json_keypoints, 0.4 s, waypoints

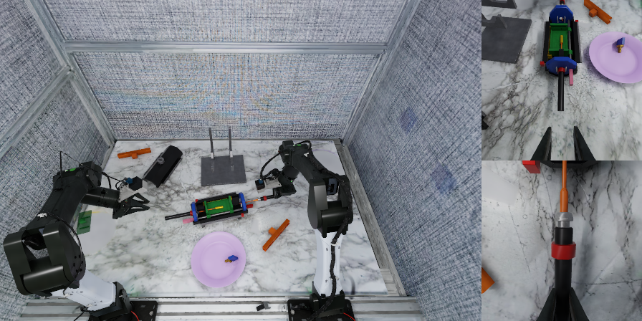R 398 -201 54, -7 26 -96, 97 24 0, 13. L 288 261 171, 18 -73 -66, -97 -24 0, 21. Camera -126 -51 887, 65 -1 -76, -1 -100 1
{"right": {"points": [406.0, -232.7, 169.5, 381.9, -205.0, 54.0, 414.4, -197.0, 54.0]}, "left": {"points": [267.1, 348.1, 250.3, 268.7, 255.7, 171.0, 308.1, 265.3, 171.1]}}

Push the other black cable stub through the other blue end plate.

{"right": {"points": [401.4, -212.1, 169.1, 384.2, -182.4, 53.7, 403.6, -177.8, 53.7]}, "left": {"points": [266.9, 348.0, 250.3, 268.6, 255.7, 171.0, 308.0, 265.3, 171.1]}}
